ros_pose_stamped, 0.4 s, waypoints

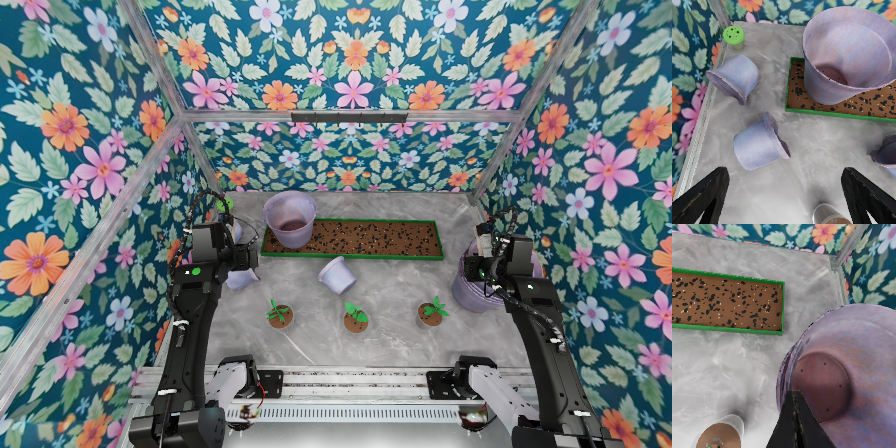R 275 -332 242, 70 -10 -70, 0 -99 14, 2. L 295 335 247, 70 6 -72, 8 -100 0, 90. Camera -107 58 890, 62 0 -79, 0 -100 0
right_pose: {position: {x: 0.2753, y: -0.3316, z: 0.2416}, orientation: {x: 0.922, y: 0.027, z: 0.380, w: 0.068}}
right_gripper: {position: 0.0017}
left_pose: {position: {x: 0.2948, y: 0.3353, z: 0.2470}, orientation: {x: -0.925, y: -0.039, z: -0.377, w: 0.015}}
left_gripper: {position: 0.0901}

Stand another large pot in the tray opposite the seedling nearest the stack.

right_pose: {position: {x: 0.2744, y: -0.3302, z: 0.3647}, orientation: {x: 0.924, y: 0.030, z: 0.376, w: 0.070}}
right_gripper: {position: 0.0003}
left_pose: {position: {x: 0.2947, y: 0.3353, z: 0.2469}, orientation: {x: -0.926, y: -0.039, z: -0.376, w: 0.015}}
left_gripper: {position: 0.0904}
